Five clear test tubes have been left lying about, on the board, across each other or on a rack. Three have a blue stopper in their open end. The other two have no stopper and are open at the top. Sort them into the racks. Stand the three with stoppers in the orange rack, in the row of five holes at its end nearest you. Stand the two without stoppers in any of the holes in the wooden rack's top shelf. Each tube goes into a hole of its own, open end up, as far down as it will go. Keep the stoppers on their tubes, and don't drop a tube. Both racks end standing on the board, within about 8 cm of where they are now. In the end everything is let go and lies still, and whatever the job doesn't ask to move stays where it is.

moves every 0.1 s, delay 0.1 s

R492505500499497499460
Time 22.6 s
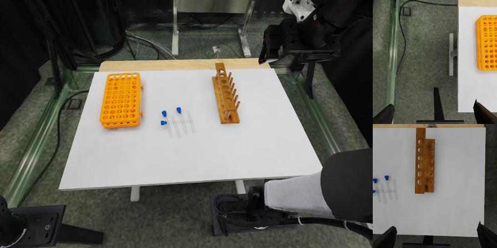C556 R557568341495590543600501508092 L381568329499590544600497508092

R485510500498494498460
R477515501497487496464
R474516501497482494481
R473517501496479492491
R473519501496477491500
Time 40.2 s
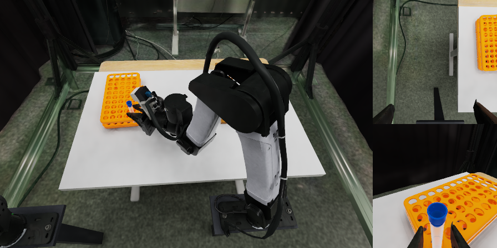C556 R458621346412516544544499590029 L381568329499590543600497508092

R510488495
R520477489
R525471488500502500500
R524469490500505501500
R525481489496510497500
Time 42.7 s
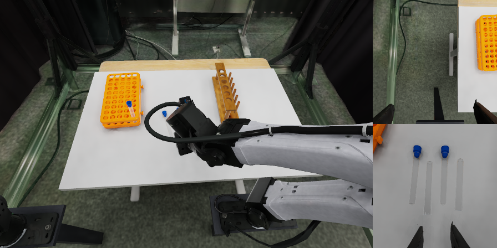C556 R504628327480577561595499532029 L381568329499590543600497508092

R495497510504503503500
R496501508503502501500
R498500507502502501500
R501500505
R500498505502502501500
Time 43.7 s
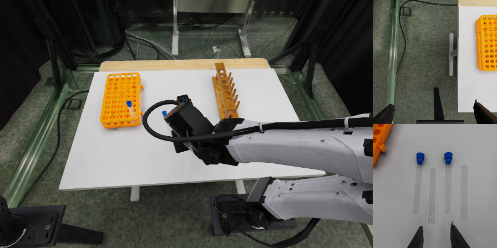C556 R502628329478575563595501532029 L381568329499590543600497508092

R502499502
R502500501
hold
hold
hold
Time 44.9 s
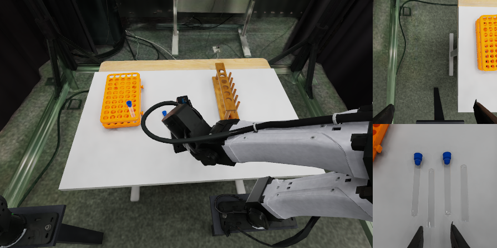C556 R501630330480574565596501529029 L381568329499590543600497508092

R498515502
R499514502
R499509500
R499507501
R499507501
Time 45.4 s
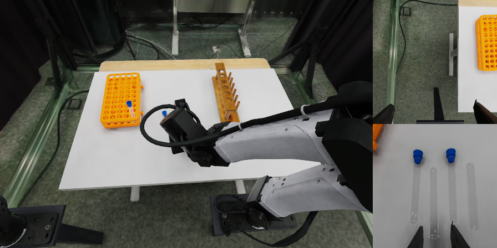C556 R500634331480574565596500529029 L381568329499590543600497508092

R499509502
R500509501
R499508501
R499507501
R499505500
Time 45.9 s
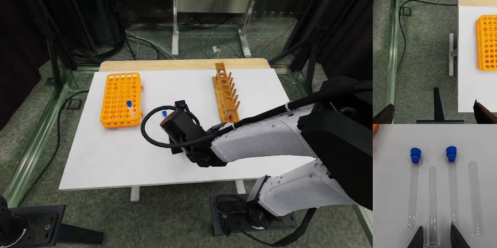C556 R499637332481573565596501528029 L381568329499590543600497508092

R499503499
R499502498499498499490
R499502499499498499490
R499502499499498499495
R499502499
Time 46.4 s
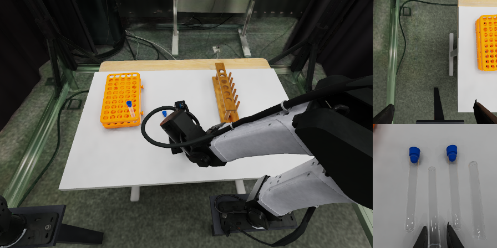C556 R500637333481574565596500528021 L381568329499590543600497508092

R498501499
R498501499
R498500499499498500480
R498500499500499500480
R499500500500499500489
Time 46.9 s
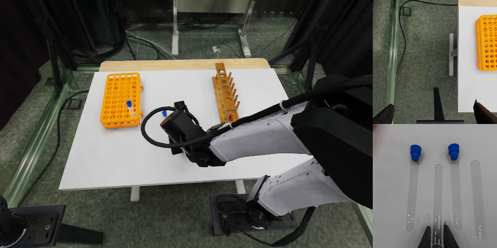C556 R499638332481574565596499529013 L381568329499590543600497508092

R499500500500500500489
R499500499500500500489
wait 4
R500490500
R501480500
R501471503501498498490
R498464508503496497490
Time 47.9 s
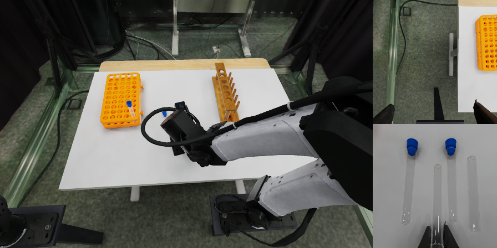C556 R502636330484577562595496530013 L381568329499590543600497508092

R499458513504493492490
R505457516504490487490
R507458517504488483490
R509459518504486482490
R510460518504486481490
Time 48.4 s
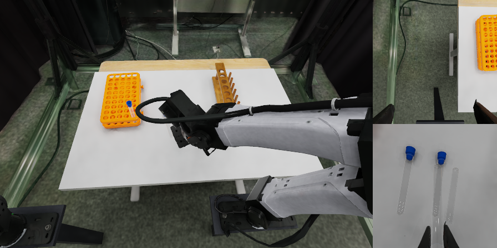C556 R506626333493582557588478542013 L381568329499590543600497508092

R512460518504485480490
R512460518503485479490
R514461518502485479490
R514463519501485479490
R516465518500485478490
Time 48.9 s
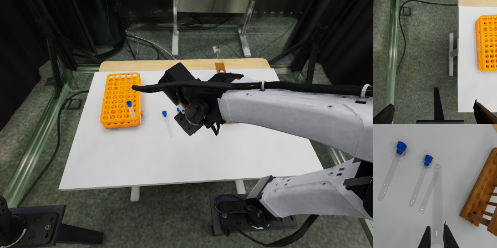C556 R512614337506584554569458558013 L381568329499590543600497508092

R516466517499485478490
R516466517499485478490
R516467517498485478490
R517468517497485478490
R517468517497485478490
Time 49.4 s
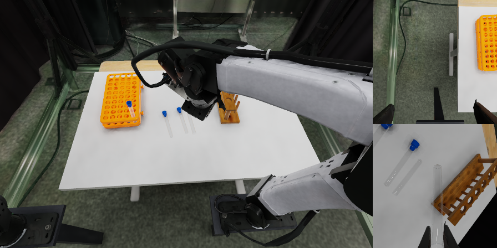C556 R519604341521585549543447573013 L381568329499590543600497508092

R517469517496485478490
R517471516495484478490
R518472516495484478490
R519474515494484479490
R519475515493485479490
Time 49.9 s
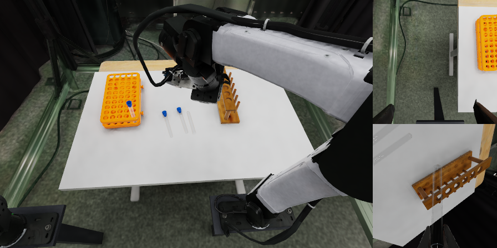C556 R525595345534583545513449585013 L381568329499590543600497508092

R519477515492485478490
R519479515492485478490
R519481515491485479490
R520481514491485479490
R519483514490484479490
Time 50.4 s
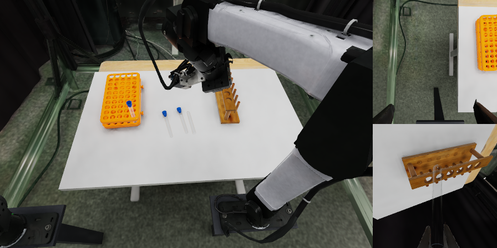C556 R531590349547579540485463592013 L381568329499590543600497508092

R520485513489484479490
R520487513488485479490
R520488513487485479490
R520492513486485479490
R519496513486485480490
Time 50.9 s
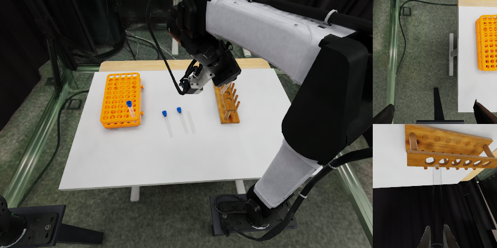C556 R538589353559573535462486591013 L381568329499590543600497508092

R515495509490489485490
R510498506495493490490
R506501504499496494490
R506505503500498496490
R506507501500499496490
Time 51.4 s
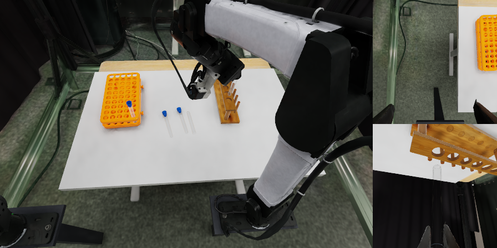C556 R540591355563570535453498588013 L381568329499590543600497508092

R506507501500499497490
R506506501500500497490
R506506500500500497490
R505504500501500497490
R505502500
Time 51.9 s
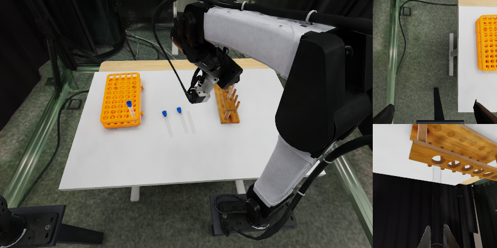C556 R540595355563570535452499588013 L381568329499590543600497508092

R505499501
R505498501
R505498501
R505498500
R504498500
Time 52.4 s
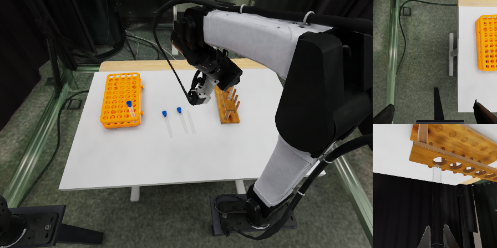C556 R541595355564568535452500588013 L381568329499590543600497508092

R502498500
R501497500
R500498500
R500498500
R500498500
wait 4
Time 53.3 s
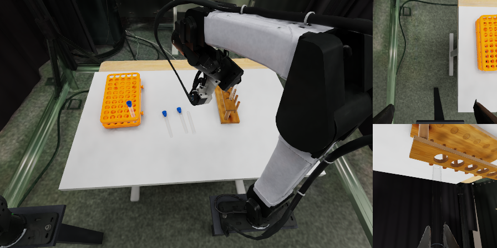C556 R541595355565568535452500588013 L381568329499590543600497508092

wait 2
R497501499
R494502499
R494502499
R494504500
R494506502
R494508502
R494510502
R494513502
R495516501
R496517499
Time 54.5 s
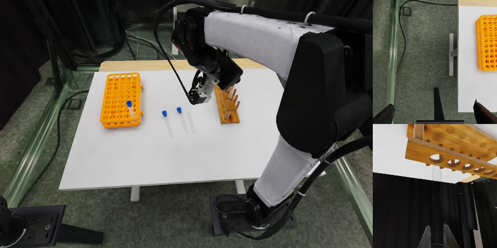C556 R541595356564568537452497588013 L381568329499590543600497508092

R496518499497500499490
R496519499497500499490
R496518499497500499490
R496519499497500498490
R496519499497500499490
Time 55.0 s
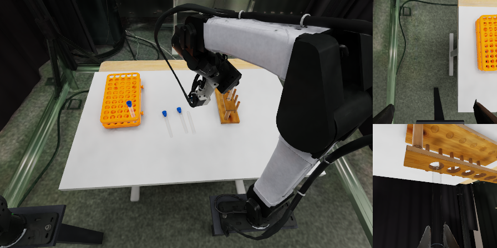C556 R541598356564568537452497588013 L381568329499590543600497508092

R496519499497500499490
R496519498497500499490
R497519498497500498490
R497519498497500498490
R496519499497500499490
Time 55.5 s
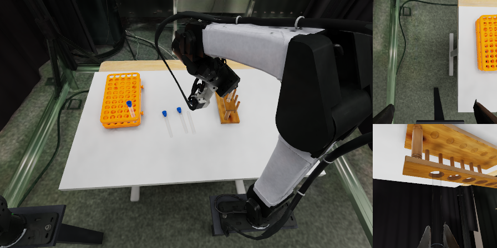C556 R541602356564568537452497588013 L381568329499590543600497508092

R496519499497500499490
R496518498497500498490
R497519498496500498490
R497519498497500499490
R497518498
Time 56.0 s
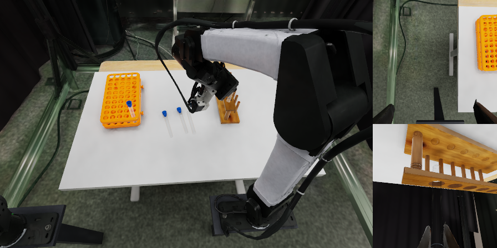C556 R541605356564568537452497588013 L381568329499590543600497508092

R497519498497500499490
R497519498497500499490
R497519498497500498490
R497519497496500498490
R497519498497500498490
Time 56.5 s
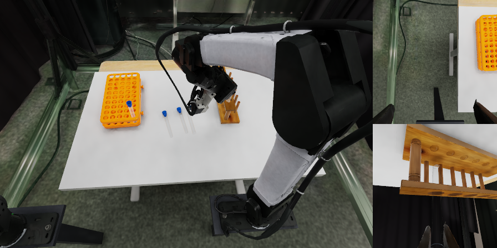C556 R541608356564568537452497588013 L381568329499590543600497508092

R497518498497500499490
R497519497497500499490
R497519497497500499490
R497519497497499498490
R497516497496499498490
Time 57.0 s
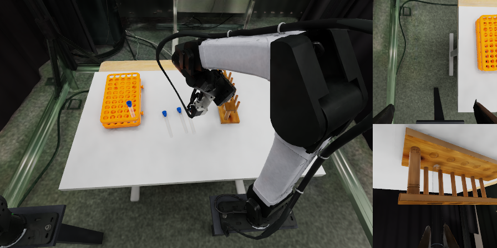C556 R540611357564568537452496588013 L381568329499590543600497508092

R498514497496500498490
R497512497497500498490
R497511497497499498490
R497510497497500499490
R497510497497500499490
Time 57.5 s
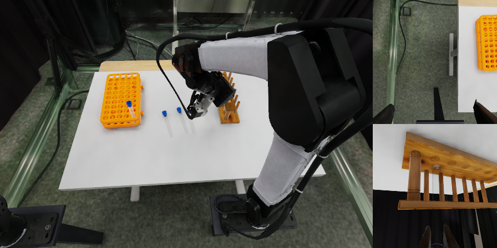C556 R541612356564568536452498588013 L381568329499590543600497508092

R497509498
R497506498
R498503498
R499501499
hold
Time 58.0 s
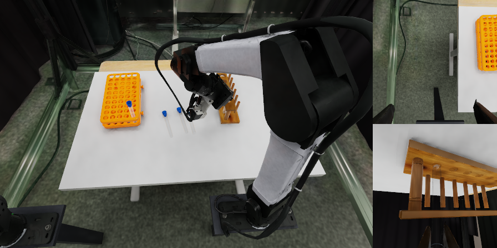C556 R540614356565568536452499588013 L381568329499590543600497508092

hold
R499501500500500500525
R499501500500500500525
R500500500500499500517
hold
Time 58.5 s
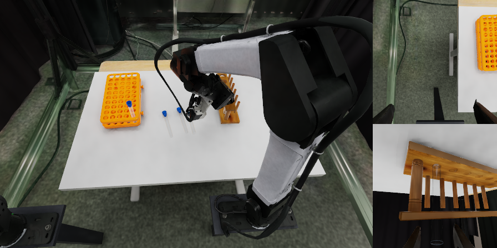C556 R540615356565568535452499588036 L381568329499590543600497508092

hold
hold
R495485497
R489471493500500500500
R481466495504507506500
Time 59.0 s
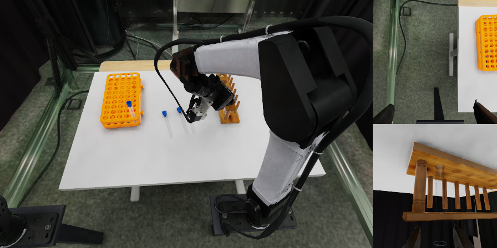C556 R540613353567567532451506587036 L381568329499590543600497508092

R475466501511514514500
R475478502513520517500
R477489500511523518500
R478498500510524518489
R479501500510525518489
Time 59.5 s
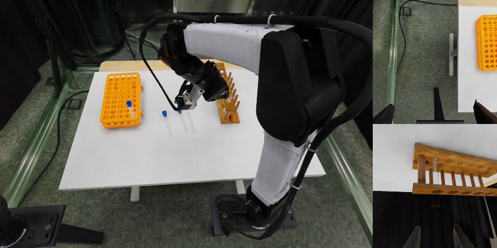C556 R532604352562574526470491595031 L381568329499590543600497508092

R482501500508522516495
R485501501507519513500
R487501501506517511500
R489501501505516510500
R486503502505519512500
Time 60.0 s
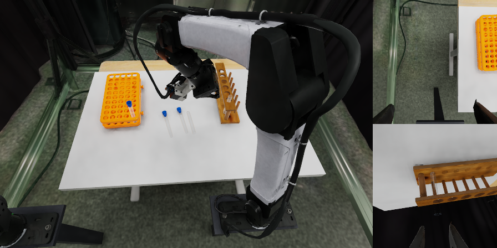C556 R527606352555581519493482598026 L381568329499590543600497508092

R484504502505522514500
R482506502506525515500
R482508502505526515500
R481509502505527515500
R482510503505528515500
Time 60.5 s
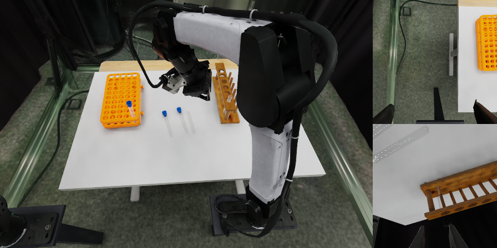C556 R520610351546588511521478595026 L381568329499590543600497508092

R483510503504529515500
R483510504504530515500
R482510505504530514500
R481510506503531514500
R480510507503531514500
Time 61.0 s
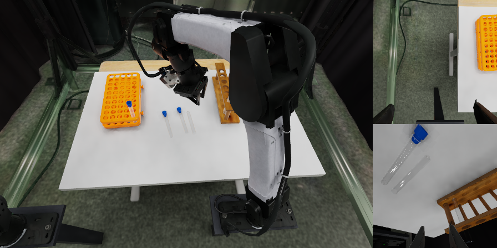C556 R514615350535594500553481583026 L381568329499590543600497508092

R480510507503531514500
R480509507503531514500
R480508507502531514500
R480507507501531513500
R479506507500531512500
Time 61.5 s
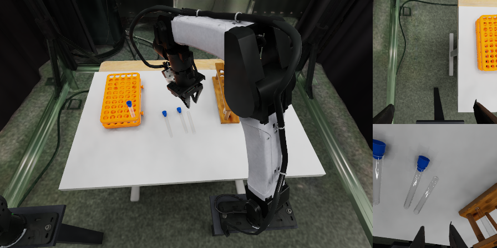C556 R508620350520598492580488559026 L381568329499590543600497508092

R479508508500530512500
R481509508500528511500
R486507507499524509500
R492508505499517506500
R496509504499511504500
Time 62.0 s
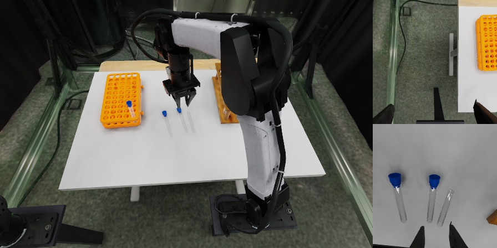C556 R501623352507599489594498535026 L381568329499590543600497508092

R500510503499507502500
R502512501498505501500
R503513502498504501500
R503513501498504501500
R503510501498504500500
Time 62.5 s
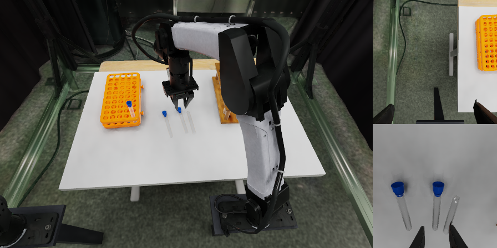C556 R500627352505599489595499532026 L381568329499590543600497508092

R503507502498503500500
R503505502498503500500
R503504503499503501500
R503503503499503501500
R503502503499503501500
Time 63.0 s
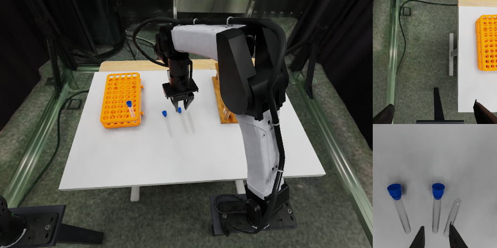C556 R500628352505599488595499531026 L381568329499590543600497508092

R502502502
R501502501
hold
hold
hold
